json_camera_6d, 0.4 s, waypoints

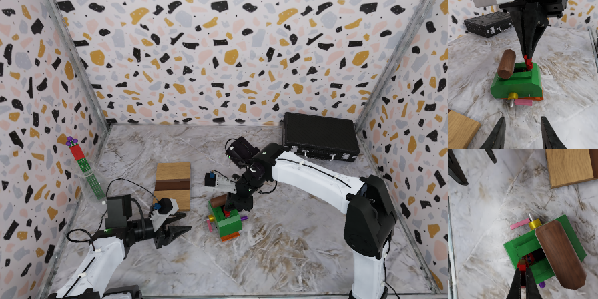R 10 171 801, -47 66 59, 8 -63 77, 5. L -117 212 776, 86 -6 51, 41 67 -62, 39. Camera 848, 3 -66 -75
{"right": {"position": [0.010, 0.171, 0.801], "rotation": [-0.877, -0.413, -0.244, 0.082, -0.631, 0.772], "gripper": 0.005}, "left": {"position": [-0.117, 0.212, 0.776], "rotation": [0.309, -0.737, -0.601, 0.409, 0.674, -0.615], "gripper": 0.039}}

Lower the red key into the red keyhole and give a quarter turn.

{"right": {"position": [0.009, 0.161, 0.798], "rotation": [-0.777, -0.627, -0.046, 0.444, -0.599, 0.666], "gripper": 0.000}, "left": {"position": [-0.117, 0.212, 0.776], "rotation": [0.308, -0.738, -0.601, 0.408, 0.673, -0.617], "gripper": 0.040}}
